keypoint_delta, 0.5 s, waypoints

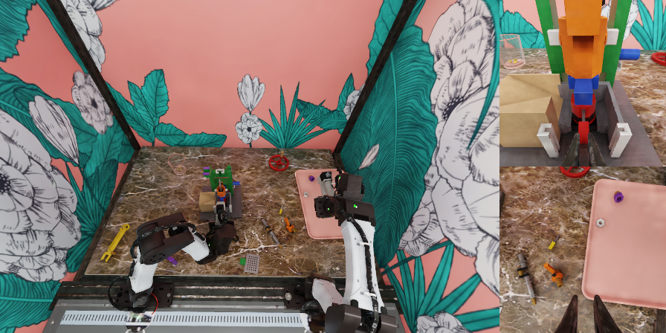R 269 689 386, -9 82 56, 99 0 16, 16. L -105 855 443, -6 20 98, 100 0 7, 9. Camera 910, 1 78 63, 100 -2 0

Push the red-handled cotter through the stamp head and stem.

R500500500496500499504500501 L500499511490501500508501501
